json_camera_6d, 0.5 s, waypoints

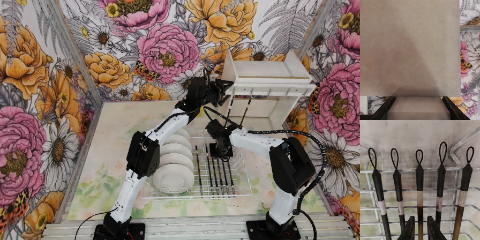R 188 180 917, 1 51 86, 100 -1 0, 17. L 219 -137 817, 89 -34 30, 0 -66 -75, 59. Camera 868, -1 -65 -76
{"right": {"position": [0.188, 0.180, 0.917], "rotation": [-0.004, -0.857, 0.515, 1.000, -0.008, -0.005], "gripper": 0.017}, "left": {"position": [0.219, -0.137, 0.817], "rotation": [-0.454, -0.671, 0.586, 0.000, -0.658, -0.753], "gripper": 0.059}}

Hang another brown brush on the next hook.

{"right": {"position": [0.187, 0.186, 0.925], "rotation": [-0.009, -0.860, 0.511, 1.000, -0.015, -0.008], "gripper": 0.017}, "left": {"position": [0.219, -0.138, 0.817], "rotation": [-0.460, -0.667, 0.587, 0.005, -0.663, -0.749], "gripper": 0.047}}
